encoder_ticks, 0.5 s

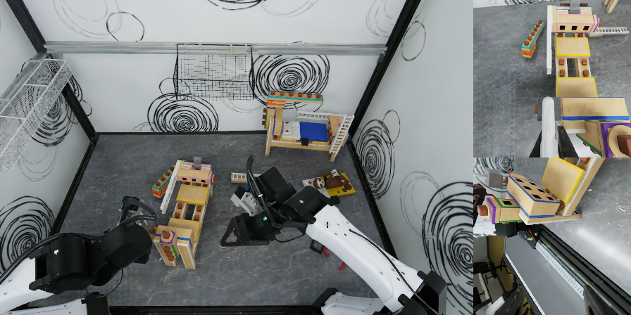R joints 39 70 67 -61 -38 28, 145 -55 233, -11 69 -72, 29 -67 -69, 56. L joints -65 49 57 -67 -36 -47, 168 178 238, 71 -13 -69, -16 -99 2, 10. Camera -131 -49 897, 64 -2 -77, -1 -100 1
2489,2845,2806,1359,1617,2367,56,1310,2610,2691,1286,1634,1516,10

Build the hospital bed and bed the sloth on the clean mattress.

2489,2845,2806,1359,1617,2367,56,1300,2605,2666,1302,1623,1500,0
